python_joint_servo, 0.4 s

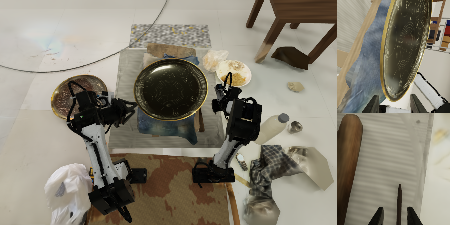R joints -16 106 49 1 -17 -22, 404 -278 72, 59 13 -80, 19 -98 -1, 28. L joints 23 57 61 -70 59 -30, 225 151 342, 53 -71 -47, 31 -35 88, 36. Camera -148 18 1016, 46 -2 -89, -1 -100 1
right.servo_j([-0.279, 1.855, 0.857, 0.011, -0.291, -0.383])
right.gripper.move(0.028)
left.servo_j([0.409, 0.996, 1.072, -1.221, 1.031, -0.523])
left.gripper.move(0.036)

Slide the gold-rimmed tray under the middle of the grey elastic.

left.servo_j([0.202, 0.951, 0.875, -0.805, 0.908, -0.824])
left.gripper.move(0.035)
